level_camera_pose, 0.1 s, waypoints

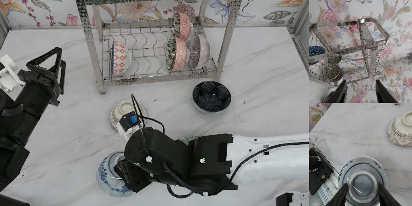R -63 579 245, -60 71 36, 73 31 61, 49. L -210 428 424, 32 -13 94, 12 -98 -18, 46. Camera 708, 0 81 58, 100 0 0
R484645311440571536573531561049 L448607356532487594512402482046

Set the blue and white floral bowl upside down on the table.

R489653311460581542578506562004 L447607356532486594512402482046
